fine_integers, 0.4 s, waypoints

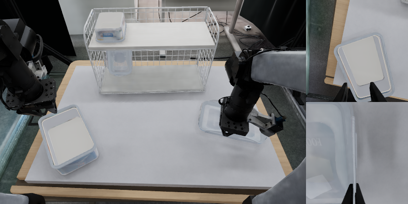R 256 -230 55, 0 1 -100, -96 27 0, 5. L 264 264 137, 16 4 -99, 25 -97 0, 37. Camera -67 -29 556, 66 2 -75, 2 -100 -1
25579,-23041,5516,-18997,24949,152,533,26418,26381,13745,-30856,-3865,-2553,3707

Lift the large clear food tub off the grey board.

25551,-23039,5517,-18955,24991,165,0,21597,28454,11154,-30080,-8895,-1,3608
